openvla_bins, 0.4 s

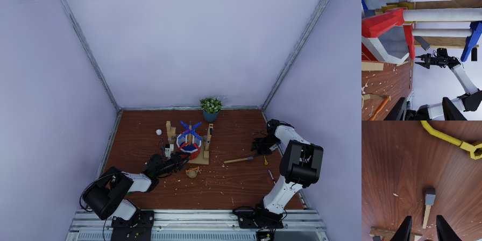R 436 191 906, -21 61 76, 17 79 -59, 35. L 37 193 803, 88 -29 37, 8 -68 -73, 50. Camera 895, -3 -64 -77

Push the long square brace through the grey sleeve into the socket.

128 130 130 126 129 129 96 128 128 128 128 128 128 138
